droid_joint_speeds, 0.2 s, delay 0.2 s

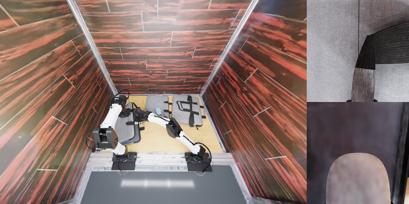R joints 58 151 135 -35 -7 47, 331 256 60, 23 59 -78, 28 -80 -52, 56. L joints 0 89 81 -72 -2 -12, 303 318 182, 15 5 -99, 22 -98 -1, 17. Camera -118 52 907, 63 1 -78, 1 -100 -1

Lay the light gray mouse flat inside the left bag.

[0.04, 0.18, 0.26, -0.06, 0.05, 0.03, 0.52, 0.00, 0.02, 0.03, -0.08, 0.03, -0.01, 1.00]
